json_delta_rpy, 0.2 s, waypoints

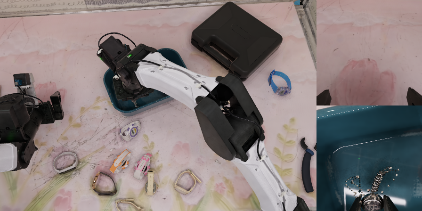R 392 41 41, 25 10 -96, 19 -98 -5, 25. L 380 304 61, 86 2 -52, 3 -100 1, 89. Camera -20 -24 813, 42 -1 -91, -6 -100 -2

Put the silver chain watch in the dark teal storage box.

{"right": {"position": {"x": 8.4, "y": 12.1, "z": -4.8}, "rotation": {"roll": 3.6, "pitch": -2.5, "yaw": 1.6}, "grip": 0.44}}
